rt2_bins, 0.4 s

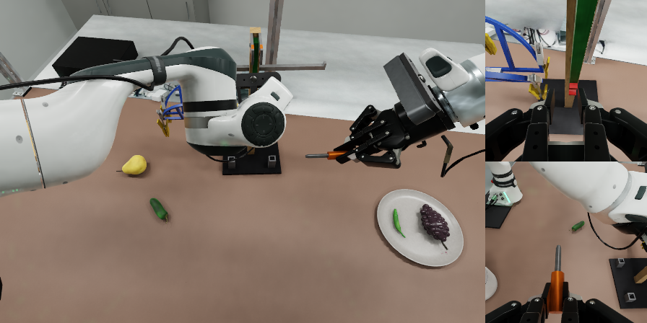R 474 -162 427, -11 67 -73, 99 16 0, 17. L 688 44 302, 74 14 -66, 20 -98 2, 30. Camera 147 -15 839, 56 9 -82, 15 -99 0

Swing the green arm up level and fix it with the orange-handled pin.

0 128 128 128 128 128 128 255 128 127 128 129 128 127 167
